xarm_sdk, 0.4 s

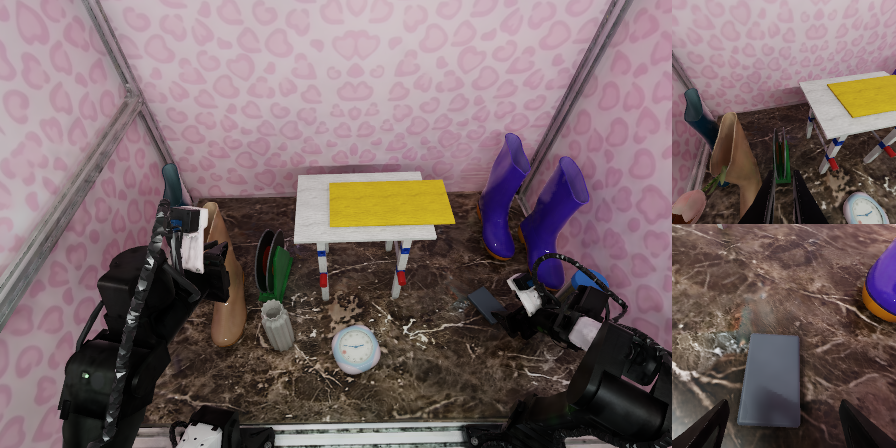R 289 -369 56, 68 37 -63, 51 -86 4, 83. L 229 256 416, 92 -19 -34, -20 -98 -1, 15. Camera -119 55 892, 64 1 -77, -1 -100 -2
right.set_servo_cartesian([288.8, -369.2, 55.9, 176.1, -50.6, 33.5])
right.set_gripper_position(759)
left.set_servo_cartesian([229.0, 255.6, 416.1, -179.1, -70.1, -12.6])
left.set_gripper_position(135)

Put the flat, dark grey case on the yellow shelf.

right.set_servo_cartesian([282.5, -365.0, 49.9, 178.6, -50.0, 31.5])
right.set_gripper_position(768)
left.set_servo_cartesian([229.2, 255.6, 416.1, -179.1, -70.2, -12.6])
left.set_gripper_position(141)
